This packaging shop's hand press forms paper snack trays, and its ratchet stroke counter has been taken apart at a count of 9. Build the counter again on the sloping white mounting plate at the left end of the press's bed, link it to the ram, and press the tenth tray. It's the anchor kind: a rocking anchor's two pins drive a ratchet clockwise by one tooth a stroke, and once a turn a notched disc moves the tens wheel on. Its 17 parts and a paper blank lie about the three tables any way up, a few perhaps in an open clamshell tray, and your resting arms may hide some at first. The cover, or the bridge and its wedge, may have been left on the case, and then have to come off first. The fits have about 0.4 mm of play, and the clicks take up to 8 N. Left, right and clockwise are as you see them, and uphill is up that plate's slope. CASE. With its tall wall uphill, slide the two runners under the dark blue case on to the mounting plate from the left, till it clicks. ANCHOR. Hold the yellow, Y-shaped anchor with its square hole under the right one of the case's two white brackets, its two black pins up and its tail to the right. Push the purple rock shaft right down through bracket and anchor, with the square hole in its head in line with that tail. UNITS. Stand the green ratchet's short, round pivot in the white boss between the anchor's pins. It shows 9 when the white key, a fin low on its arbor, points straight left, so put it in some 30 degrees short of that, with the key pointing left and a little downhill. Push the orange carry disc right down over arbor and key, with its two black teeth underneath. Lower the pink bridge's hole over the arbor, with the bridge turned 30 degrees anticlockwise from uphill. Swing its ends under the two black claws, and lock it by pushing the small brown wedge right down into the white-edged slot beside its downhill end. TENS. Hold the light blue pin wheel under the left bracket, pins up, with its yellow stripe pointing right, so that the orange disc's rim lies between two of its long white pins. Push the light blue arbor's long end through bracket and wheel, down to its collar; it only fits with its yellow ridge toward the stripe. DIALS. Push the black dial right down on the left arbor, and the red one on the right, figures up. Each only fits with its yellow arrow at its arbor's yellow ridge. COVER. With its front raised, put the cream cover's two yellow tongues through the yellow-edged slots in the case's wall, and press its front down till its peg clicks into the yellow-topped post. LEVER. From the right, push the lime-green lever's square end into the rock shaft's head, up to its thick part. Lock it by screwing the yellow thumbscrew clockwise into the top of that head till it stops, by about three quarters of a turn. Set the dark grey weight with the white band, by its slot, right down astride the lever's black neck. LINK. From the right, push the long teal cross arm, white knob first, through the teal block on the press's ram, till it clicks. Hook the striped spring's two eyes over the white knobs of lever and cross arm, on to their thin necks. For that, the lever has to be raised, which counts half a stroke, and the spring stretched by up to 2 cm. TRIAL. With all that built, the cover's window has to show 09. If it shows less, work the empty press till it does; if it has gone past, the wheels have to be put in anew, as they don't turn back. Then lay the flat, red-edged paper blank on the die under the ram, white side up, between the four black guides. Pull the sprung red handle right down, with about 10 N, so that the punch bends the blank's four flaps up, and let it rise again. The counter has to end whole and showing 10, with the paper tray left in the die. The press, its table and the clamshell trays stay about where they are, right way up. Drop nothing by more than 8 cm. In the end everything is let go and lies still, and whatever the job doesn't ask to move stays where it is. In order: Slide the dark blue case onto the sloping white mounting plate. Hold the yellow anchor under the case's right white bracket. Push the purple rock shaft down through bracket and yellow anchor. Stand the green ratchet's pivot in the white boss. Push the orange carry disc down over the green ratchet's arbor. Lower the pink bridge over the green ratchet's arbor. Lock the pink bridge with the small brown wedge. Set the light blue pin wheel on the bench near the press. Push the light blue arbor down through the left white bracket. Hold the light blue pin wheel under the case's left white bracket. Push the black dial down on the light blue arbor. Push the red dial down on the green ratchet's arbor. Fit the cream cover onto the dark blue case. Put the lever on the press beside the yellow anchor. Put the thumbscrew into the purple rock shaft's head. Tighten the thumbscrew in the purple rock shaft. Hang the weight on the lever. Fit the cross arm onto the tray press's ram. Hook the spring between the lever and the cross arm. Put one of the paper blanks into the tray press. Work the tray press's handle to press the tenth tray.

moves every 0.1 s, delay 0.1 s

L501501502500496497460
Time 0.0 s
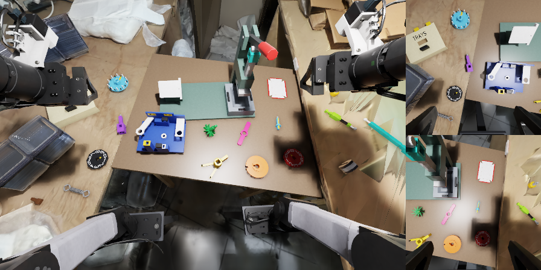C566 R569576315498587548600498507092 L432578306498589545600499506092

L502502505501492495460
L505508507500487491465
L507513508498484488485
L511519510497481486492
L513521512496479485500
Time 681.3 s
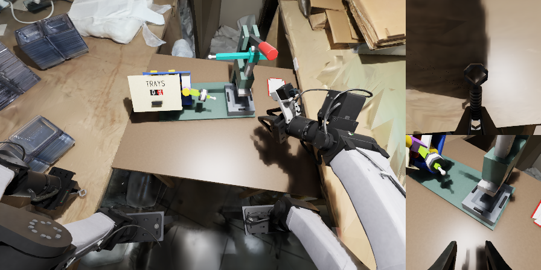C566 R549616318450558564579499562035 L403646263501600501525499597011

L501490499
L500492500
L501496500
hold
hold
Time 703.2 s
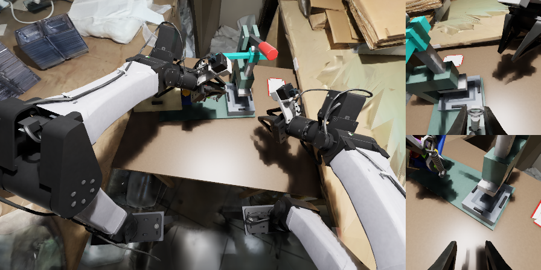C566 R549616318450558564579499562036 L520604332588545511503519402020

L501508504502502498490
L502504505503501498490
L503498503504501498490
L503495502504501498490
L502495501502501498490
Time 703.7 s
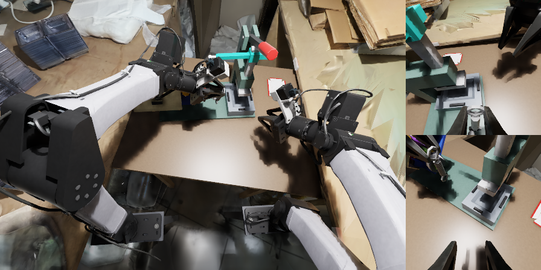C566 R549616318450558564579499562036 L519608333589544510502519402020

L502497500
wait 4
L499501498
L497501496499501501490
L495500497
L493500497
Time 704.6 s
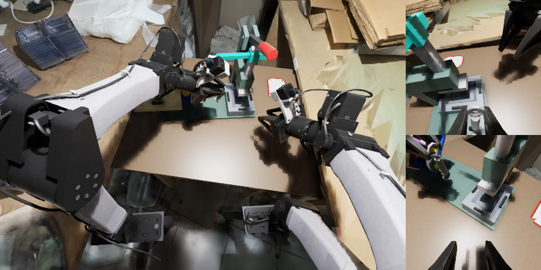C566 R549616318450558564579499562036 L520607333590542510501521402020

L491499498
L490499498497500501490
L490499497497500501490
L490498497497500501490
L491497497
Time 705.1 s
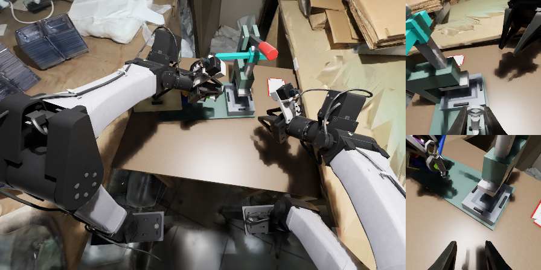C566 R549616318450558564579499562036 L518607334590542510501522402020

L491496498
L492495500
L492495502499498501490
L494495502
L495495502
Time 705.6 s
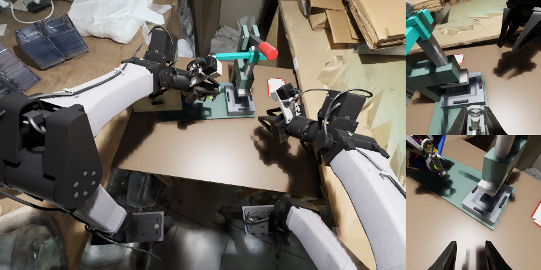C566 R549616318450558564579499562036 L516607334590542510501521402020

L496495501
L496495501
L496495501
L496495501
L497495501
L498495500
L499494500
L499495500
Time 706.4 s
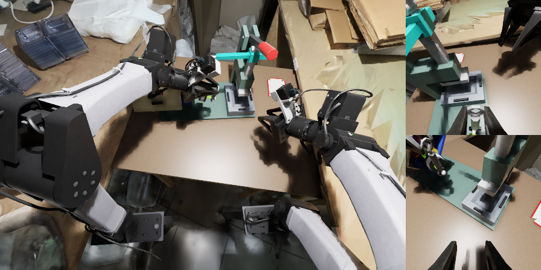C566 R549616318450558564579499562036 L515607334590542510501520402021

L500496500
L500496500
L500496500
L500496500
L500496500
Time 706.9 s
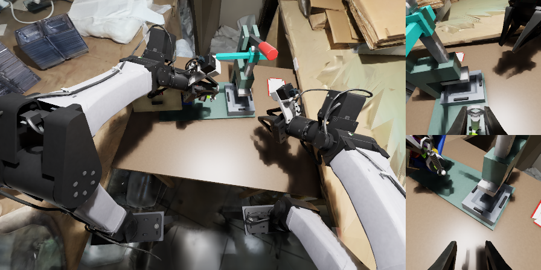C566 R549616318450558564579499562036 L514607334590543510502519402021

L500496500
L501497500
L501498500
hold
hold
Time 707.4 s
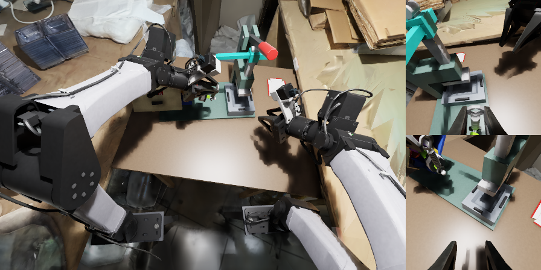C566 R549616318450558564579499562036 L514606334590543511502520402021

hold
L501496503500498499490
L501492507500495498490
L501488508501493496490
L501485508502492494490
L502484505504495492490
L502484502506498491490
L502482501509500490490
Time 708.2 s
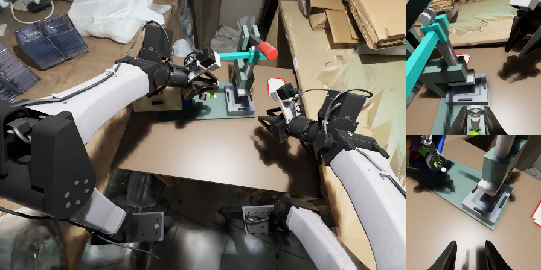C566 R549616318450558564579499562036 L514602336590540517510518402021

L502479501510502490490
L501477502510502489490
L500475504510502488490
L498475503509502488490
L498475503509503488490
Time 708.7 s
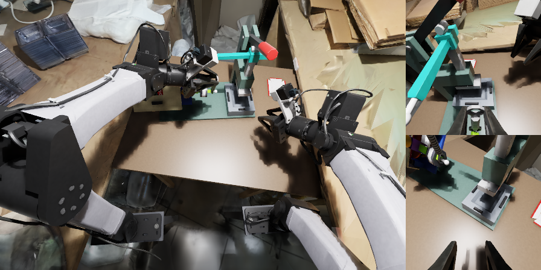C566 R549616318450558564579499562036 L513599337592534522515522404021

L497474503509503488490
L497473502509503487490
L496473500508503486490
L496473499507503485490
L495474498506504485490
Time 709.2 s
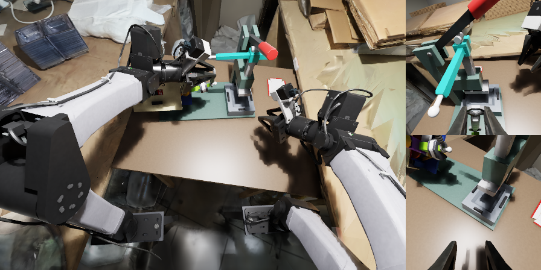C566 R549616318450558564579499562036 L511595341594524526520523405021

L495475497506505486490
L497478495506505489490
L498483495506505491490
L497487496506504491490
L497491496506504493490
